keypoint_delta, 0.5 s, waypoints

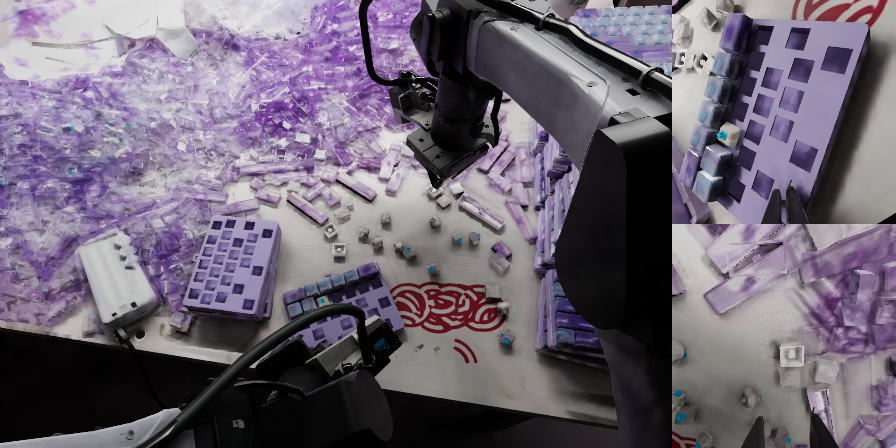R 113 506 367, 0 100 2, 83 -2 56, 24. L -56 544 140, 16 73 67, 58 48 -66, 2. Camera 571, -6 86 50, 100 7 0

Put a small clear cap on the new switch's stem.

R505523501499499498498500500 L497506497502509487498506495
